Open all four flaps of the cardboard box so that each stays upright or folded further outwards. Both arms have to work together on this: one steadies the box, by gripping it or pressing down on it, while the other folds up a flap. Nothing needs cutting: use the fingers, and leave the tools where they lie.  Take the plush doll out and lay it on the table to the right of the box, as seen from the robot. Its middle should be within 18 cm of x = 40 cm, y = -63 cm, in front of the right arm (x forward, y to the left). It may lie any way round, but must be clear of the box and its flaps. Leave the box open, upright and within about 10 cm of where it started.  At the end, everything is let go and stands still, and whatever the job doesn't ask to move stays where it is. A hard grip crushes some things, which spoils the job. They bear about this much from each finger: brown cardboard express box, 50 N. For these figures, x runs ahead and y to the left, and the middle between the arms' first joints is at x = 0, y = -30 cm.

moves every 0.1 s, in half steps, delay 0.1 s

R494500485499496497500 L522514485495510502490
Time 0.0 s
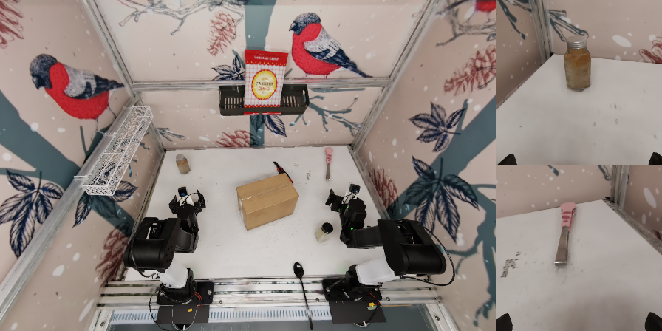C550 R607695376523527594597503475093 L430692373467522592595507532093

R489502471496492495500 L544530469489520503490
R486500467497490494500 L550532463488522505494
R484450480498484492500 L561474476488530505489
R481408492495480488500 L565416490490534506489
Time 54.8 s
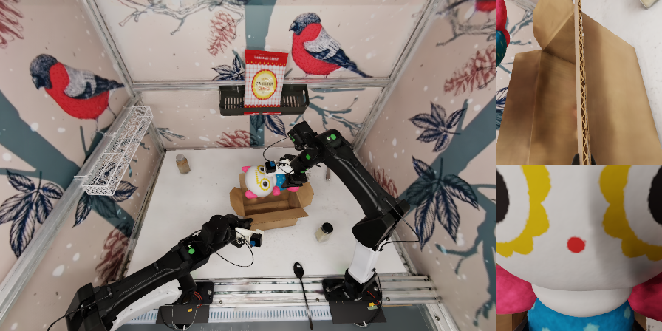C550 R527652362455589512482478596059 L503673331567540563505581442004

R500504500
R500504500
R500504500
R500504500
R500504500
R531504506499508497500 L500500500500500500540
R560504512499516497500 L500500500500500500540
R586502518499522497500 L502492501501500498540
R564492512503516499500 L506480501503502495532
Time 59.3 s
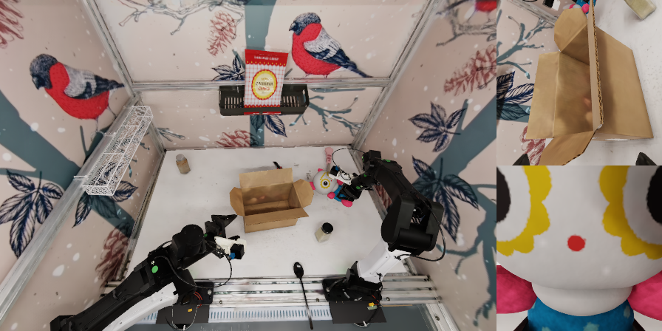C550 R602695374474594522559497581059 L490660320568537563507582444074

R499562493491502495500 L496510503
R498552495493500496500 L497506501
R499548493493500496500
R499548490492500498500
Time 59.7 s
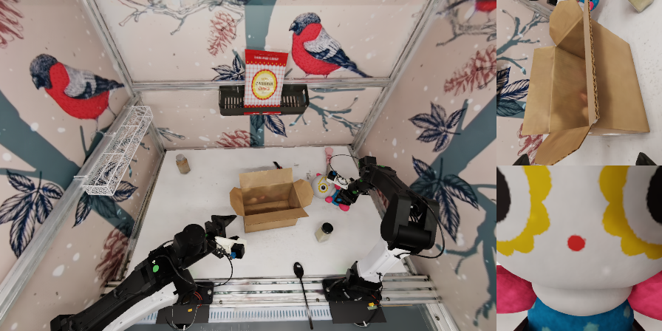C550 R601702373475594522561498580059 L490661320566540564506582443074

R500544488492500498500
R500542488492498498500
R500542488492498498500
R498542487492498498500
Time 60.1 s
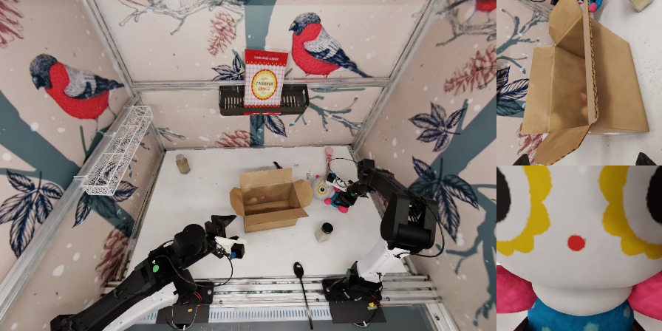C550 R601705373475594522561497579059 L489661320566540564506582443074

R498538487490498497500
R498532487490498497500
R499526490490498497500
R498524487490498497500
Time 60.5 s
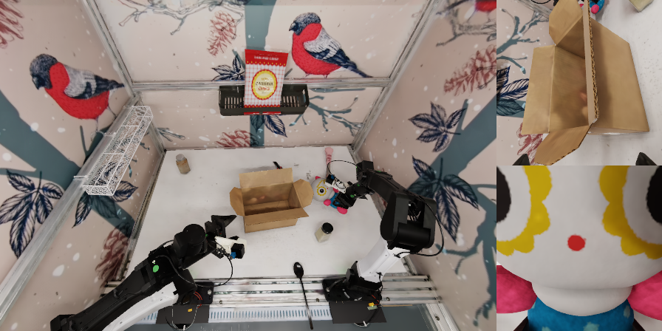C550 R601707373475594523561497579059 L489661320566540564506582443074

R499524486489498499500
R499524486489498499500
R499522486489500499500
R500514488494500499500
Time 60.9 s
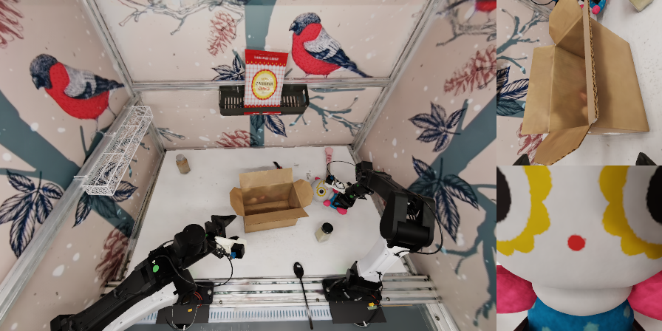C550 R601709373475595521561498579059 L489661320566540564506582443074

R499506493
R500502496
hold
hold
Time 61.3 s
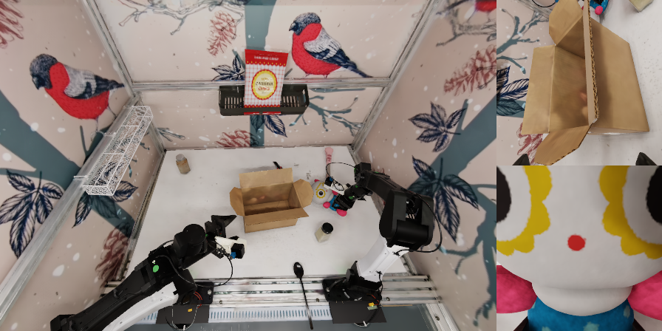C550 R601710372476595519560500580059 L489661320566540564506582443074

R500498500500500500529
R499498497500500500529
R500498500500500500518
hold
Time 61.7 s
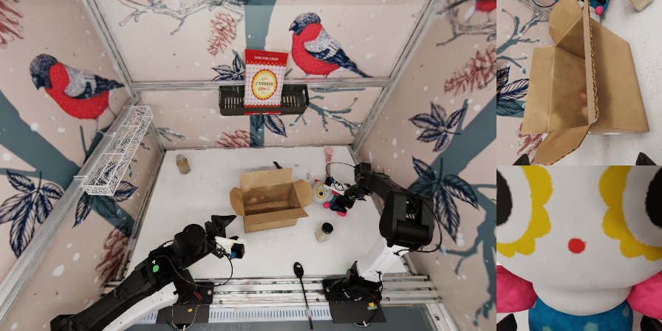C550 R601710372476595519560500580087 L489661320566540564506582443074

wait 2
R502474483
R507450467
R509426462
R512412466
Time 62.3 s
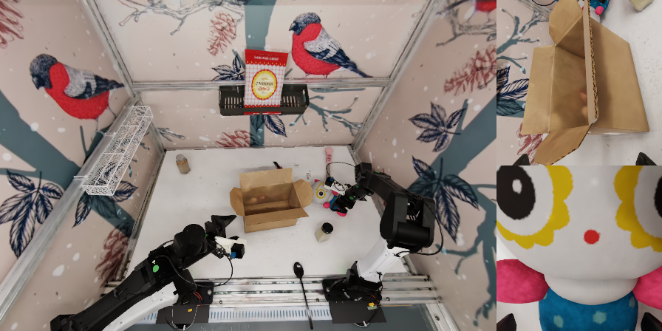C550 R601708369476595518560500580087 L489661320566540564506582443074

R511402472
R507394479
R508384502
R513380523
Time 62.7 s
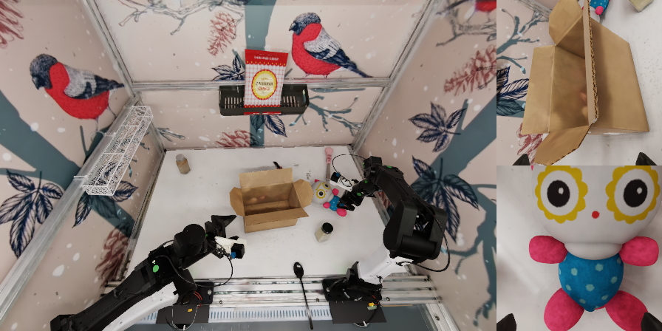C550 R602693367476595519561499580087 L489661320566540564506582443074

R510416519
R506468501492498502500
R500508479486498504500
R501510485489500503500
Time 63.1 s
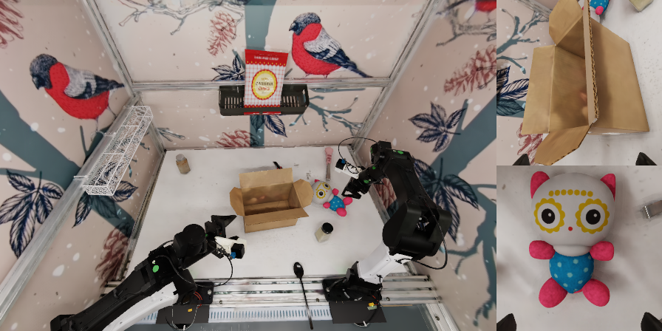C550 R604680371477595522560496580087 L489661320566540564506582443074

R504504493
R505502496
R504502500
hold
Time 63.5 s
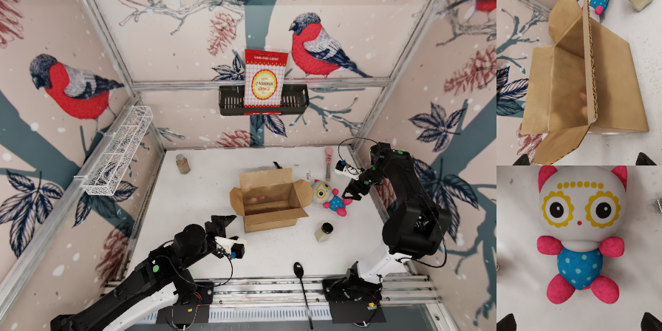C550 R604681370476595519560500580087 L489662320566540564506582442074

R503498504
R500496504
R501494503
R499496502
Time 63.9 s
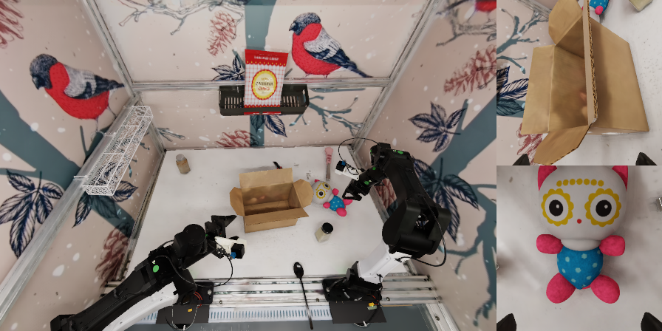C550 R604681370476595518560500580087 L489662320566540564506582442074

hold
hold
hold
hold
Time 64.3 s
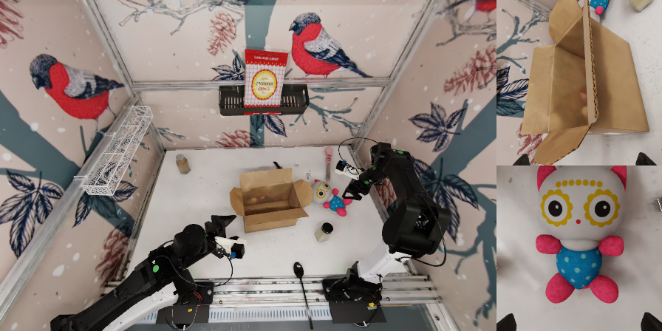C550 R604681370476595518560500580087 L490661320566540564506582443074

hold
hold
hold
hold
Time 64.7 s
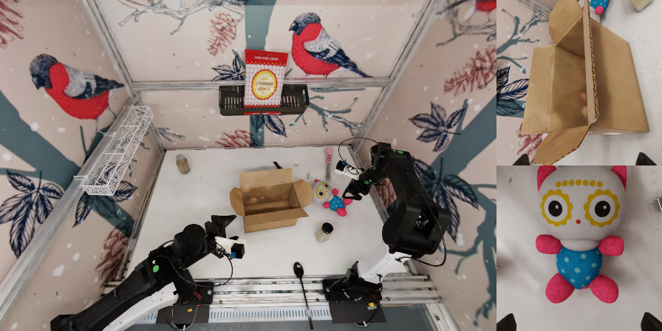C550 R604681370476595518560500580087 L490661320566540564506582443074

hold
hold
hold
hold
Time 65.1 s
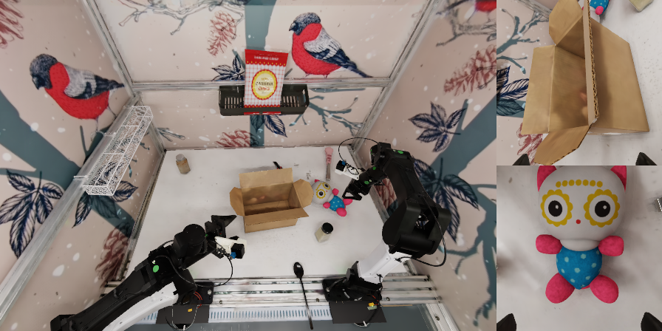C550 R604681370476595518560500580087 L490661320566540564506582443074

done
